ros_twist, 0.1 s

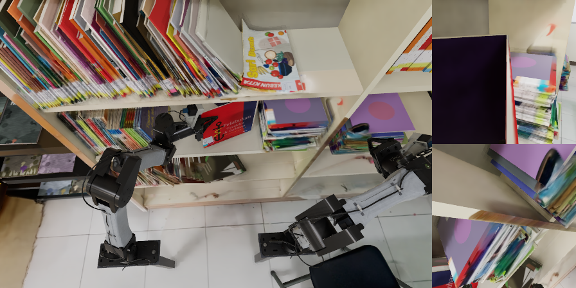R 232 -515 271, 82 -1 -57, -50 -50 -71, 43. L 414 -45 201, 34 -94 4, -94 -34 0, 3. Camera -90 -32 962, 46 -1 -89, -6 -100 -2

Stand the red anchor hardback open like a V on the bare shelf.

right_twist: {linear: {x: 0.000, y: 0.000, z: 0.000}, angular: {x: 0.00, y: 0.00, z: 0.00}}
right_gripper: {position: 0.042}
left_twist: {linear: {x: -0.002, y: 0.007, z: 0.011}, angular: {x: -0.03, y: -0.06, z: 0.00}}
left_gripper: {position: 0.016}
